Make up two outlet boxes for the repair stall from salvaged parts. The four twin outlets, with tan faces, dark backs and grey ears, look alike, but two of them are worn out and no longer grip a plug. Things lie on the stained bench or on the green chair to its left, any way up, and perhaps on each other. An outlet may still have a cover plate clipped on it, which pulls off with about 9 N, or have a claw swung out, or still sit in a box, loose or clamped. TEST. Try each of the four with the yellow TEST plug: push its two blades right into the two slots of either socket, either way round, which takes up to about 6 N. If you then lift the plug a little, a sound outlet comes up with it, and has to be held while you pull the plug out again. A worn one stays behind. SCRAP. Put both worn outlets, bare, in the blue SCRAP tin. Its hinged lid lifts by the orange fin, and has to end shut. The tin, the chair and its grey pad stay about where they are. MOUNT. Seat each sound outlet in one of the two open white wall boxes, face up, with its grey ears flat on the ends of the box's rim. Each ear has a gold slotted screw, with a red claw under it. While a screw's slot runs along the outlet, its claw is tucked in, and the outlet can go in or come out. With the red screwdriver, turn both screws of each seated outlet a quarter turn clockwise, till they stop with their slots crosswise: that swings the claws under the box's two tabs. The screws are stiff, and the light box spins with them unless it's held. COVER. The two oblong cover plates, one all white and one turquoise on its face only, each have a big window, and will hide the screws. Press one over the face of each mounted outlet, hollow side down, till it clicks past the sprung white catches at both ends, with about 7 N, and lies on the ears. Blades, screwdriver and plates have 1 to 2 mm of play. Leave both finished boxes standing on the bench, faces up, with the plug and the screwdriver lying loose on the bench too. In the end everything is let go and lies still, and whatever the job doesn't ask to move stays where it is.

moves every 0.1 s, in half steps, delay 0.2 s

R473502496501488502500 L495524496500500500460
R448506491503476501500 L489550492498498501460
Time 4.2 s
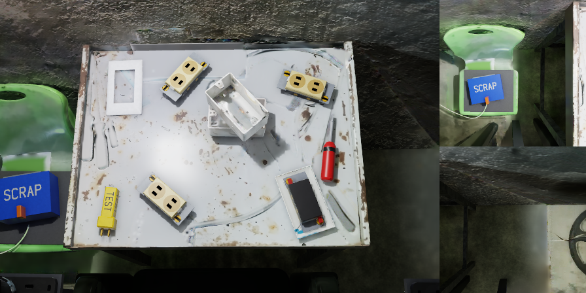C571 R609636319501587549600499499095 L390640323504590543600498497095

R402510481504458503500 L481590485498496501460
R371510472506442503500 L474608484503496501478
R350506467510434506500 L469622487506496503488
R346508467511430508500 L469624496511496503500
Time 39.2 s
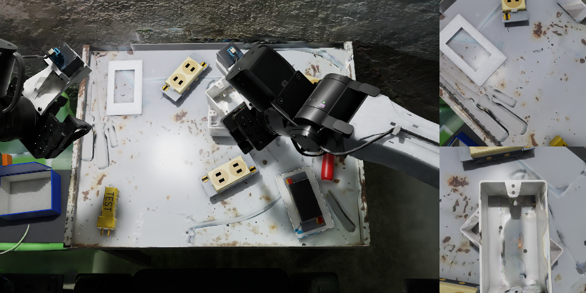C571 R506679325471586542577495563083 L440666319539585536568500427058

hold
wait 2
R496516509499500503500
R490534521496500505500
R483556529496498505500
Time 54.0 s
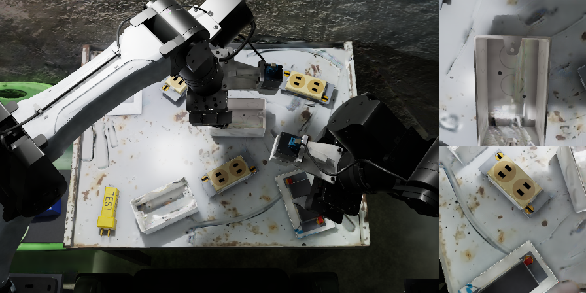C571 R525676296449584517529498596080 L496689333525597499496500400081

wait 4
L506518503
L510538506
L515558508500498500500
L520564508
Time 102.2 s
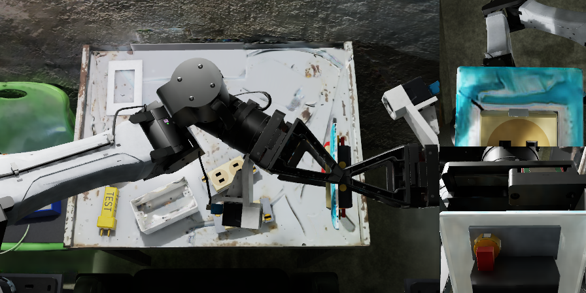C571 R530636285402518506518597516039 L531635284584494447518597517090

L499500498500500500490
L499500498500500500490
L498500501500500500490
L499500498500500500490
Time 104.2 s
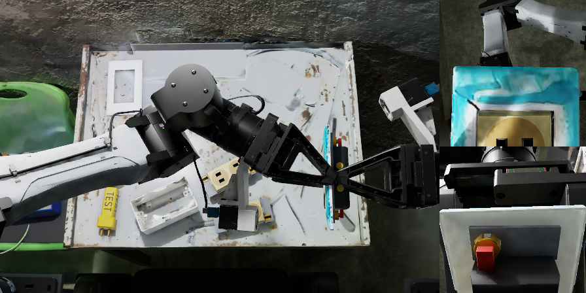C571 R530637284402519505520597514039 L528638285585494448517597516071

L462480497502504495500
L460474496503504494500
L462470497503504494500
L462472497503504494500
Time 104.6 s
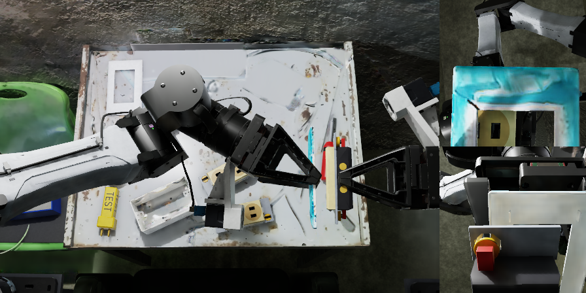C571 R530635284402517505518597516039 L525641285585495448515598515071

R499504503 L470472495503504494500
L478474496503504494500
L482474496503504494500
L483474498502502495500
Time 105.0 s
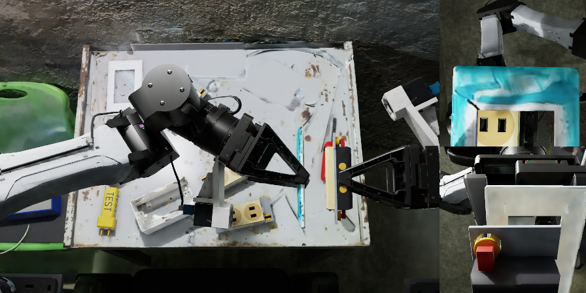C571 R530635284402517505518597516039 L522640285585495447516598515071

L485476497
L485476497
L487478497
L490484498
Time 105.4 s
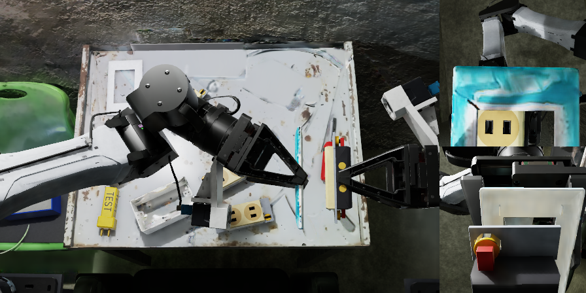C571 R530635284402517505518597516039 L521639285585494447517597515071

L496494500
hold
L500506500
L503506501
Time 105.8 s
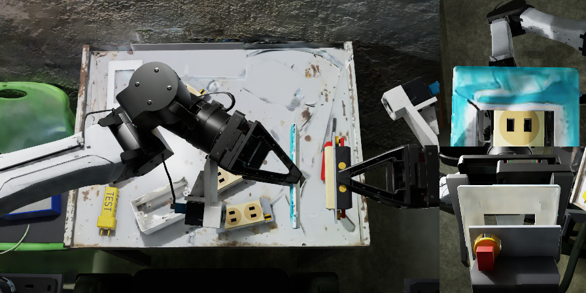C571 R530635284402517505518597516039 L520636285584493446519597516071

L503504501
hold
hold
R510506515508506494490 L500512513489490506500
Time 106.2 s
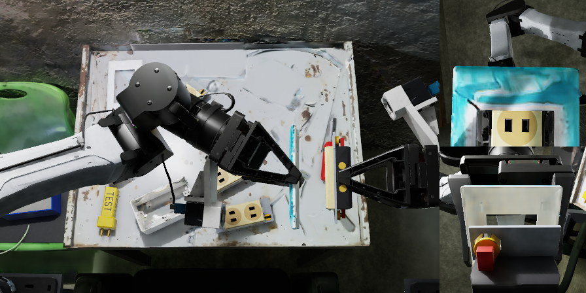C571 R530635284402517505518597516039 L519637285584493446518597516071

R520514530516514487490 L500524527478480509500
R532522544526520480490 L501546549456462518500
R538534552532522475490 L502552569442448523500
R535536545529520474490 L505554579432438526500
R528534537526516476490 L506550585430432525500
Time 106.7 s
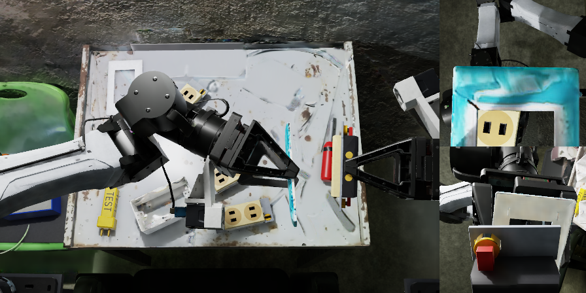C571 R534636290404522515525594523039 L519646289591494458506600500071

R517526520518510482490 L504548590427428524500
R511518512510506488490 L503554593425426525500
R506512508505504493490 L503562593423426529500
R505508506504504495490 L502572591422426531500
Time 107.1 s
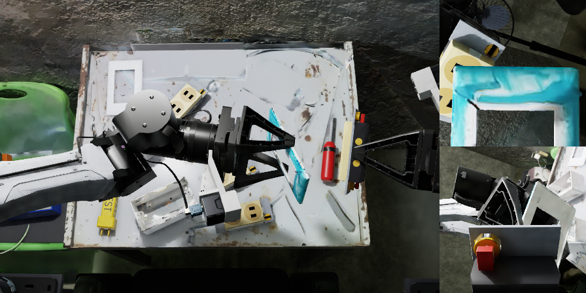C571 R537639294407528522534589530039 L519656302600501492496594466071

R503506505504504495490 L498578584420428532500
R503506505 L499578581420428532500
R502506504 L500572583422428531500
L500576583422428531500
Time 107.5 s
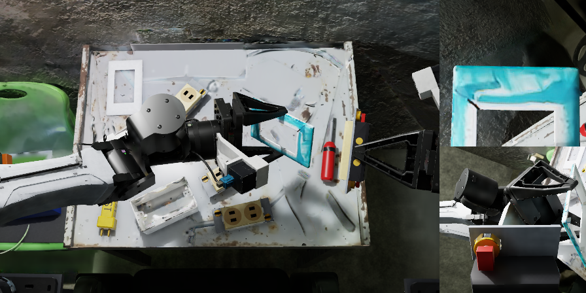C571 R537640294407529524536588531039 L518668314595522523500572431071

L497596581419428535500
L490620577416428541500
L482630570415428544500
L478626563415430544500
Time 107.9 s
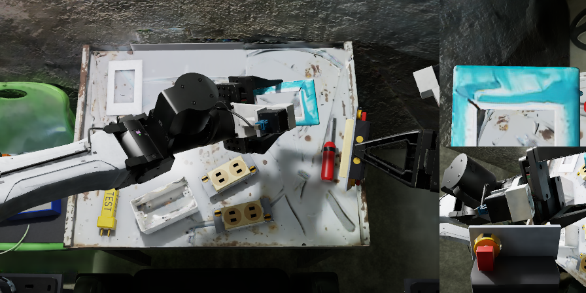C571 R538640295408530525537588531039 L520674328580545540520544412071

L471620558418432542500
L465616554420434541500
L462612535432444538500
L462606517440456533500
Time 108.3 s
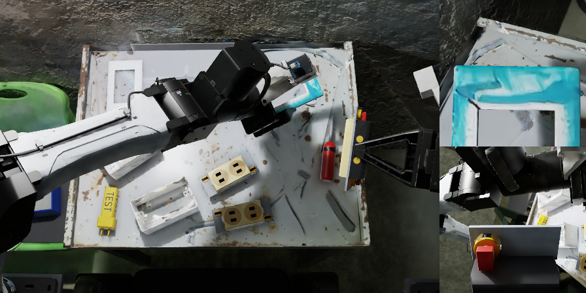C571 R538640295408530525537588531039 L521686340558571540544514411071

L464604496458472528500
L472598490474484520500
L480592488485492515500
L488586495493498508500
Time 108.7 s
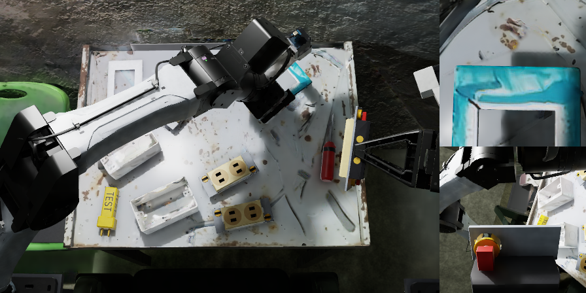C571 R538640295408530526537587531039 L518698343542585531559500419071

L493578499497500506500
L496570502
L501556506
L502550508
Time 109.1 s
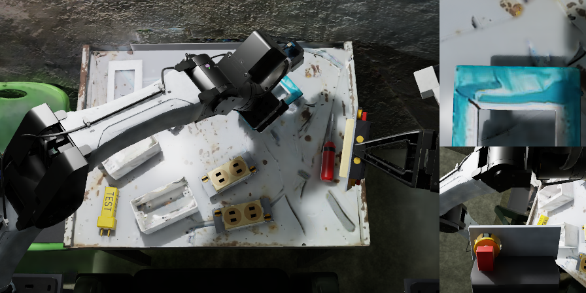C571 R538640295408530526537587531039 L516705342539587529560500420071

L501544506
L499542503
L496540502
L496540502
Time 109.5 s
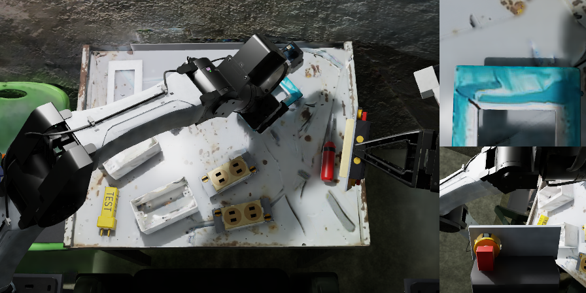C571 R538640295408530526537587531039 L516707342540586530560500420071

L496540502
L496540500497500506500
L496536500497500506500
L497520499
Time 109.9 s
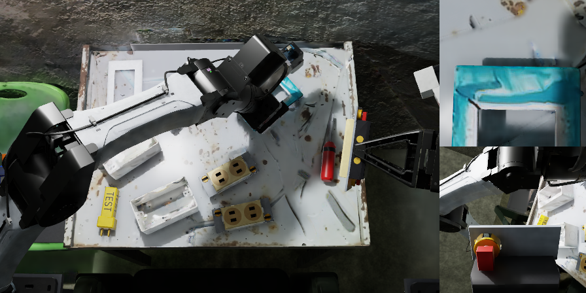C571 R538640295408530526537587531039 L516709343540587530560499420071

hold
L501496502
hold
hold
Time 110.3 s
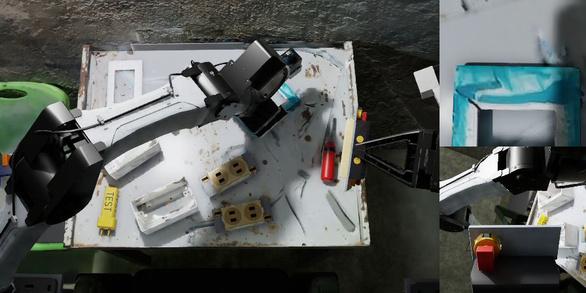C571 R538640295408530526537587531039 L516712342538588529560500420071

hold
L501496502
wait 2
L501498502502500499520
L500498500502500499520
L500498500502502499512
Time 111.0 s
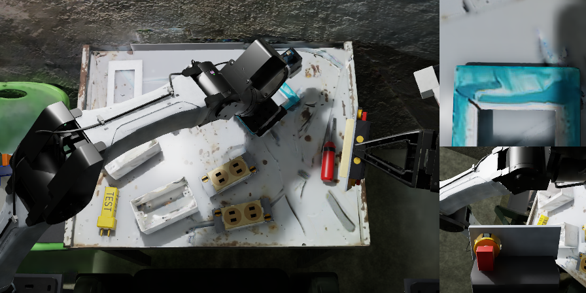C571 R538640295408530526537588531039 L516712342538588529561500420078

hold
hold
hold
hold
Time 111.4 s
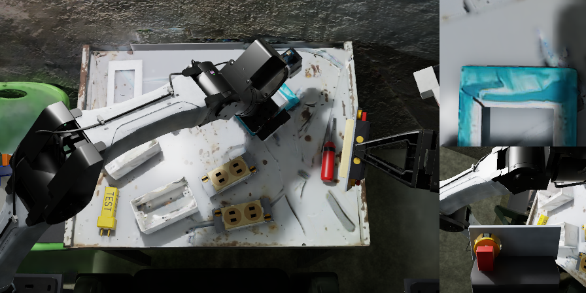C571 R538641295408530525537588531039 L516712343538588529560500420090

hold
hold
hold
L496498497
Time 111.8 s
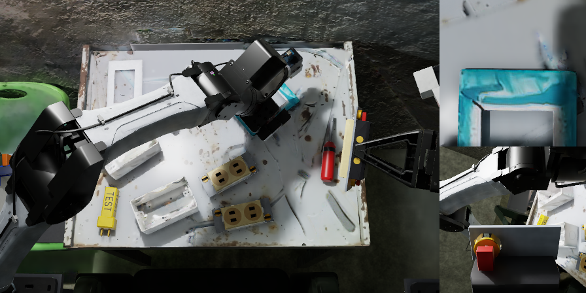C571 R538641295408530525537588531039 L516712343539587530560500420090

L496498497
L496498497
L496498497
L496498497
L496498497
L496498497
L496500497
L496500497
R491516514505490504490 L496484497
R481532528511482508490 L499470498
R470552542518472513490 L499452498
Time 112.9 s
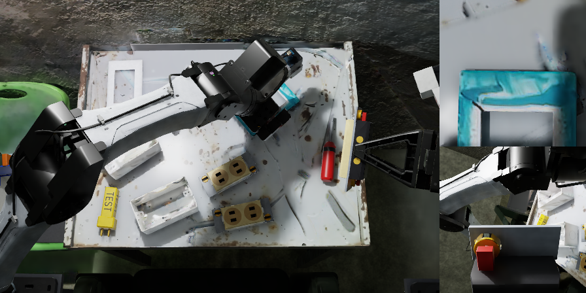C571 R537641295407529524536588532039 L516712343539587529560500420090

R464556557524466517490 L503432501
R468536548530466518490 L506400499503500487500
R475510535533470521490 L512370498501502477500
R484482517534478518490 L513356482490502451500
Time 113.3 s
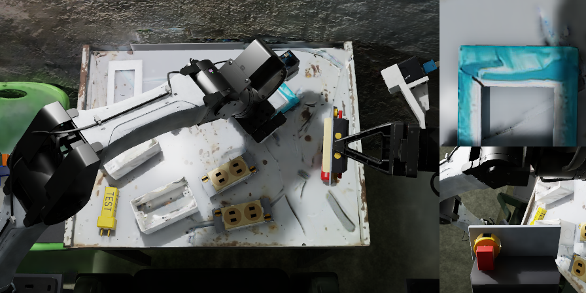C571 R532655302404527512529589534039 L513710340534590526560500420090

R492476506527486513490 L508364464479504430500
R499482503517492507490 L506380445467504414500
R502490504511496503490 L520380442462506400500
R503496505505500502490 L535366441462508391495
